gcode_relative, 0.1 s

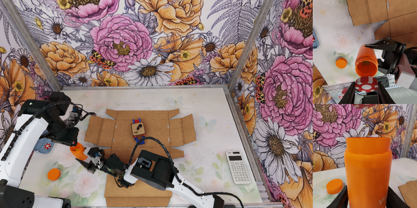R 238 270 106, 38 91 15, 92 -38 1, 53. L 236 275 224, 6 -1 -100, -25 -97 -1, 32. Camera -119 -69 897, 63 -1 -77, -2 -100 0

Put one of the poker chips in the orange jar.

T1 G91 G1 X0.0 Y0.0 Z0.0 A0.0 B0.0 C0.0 S12.0
T2 G91 G1 X-0.2 Y0.0 Z-3.1 A0.1 B0.7 C0.3 S27.9
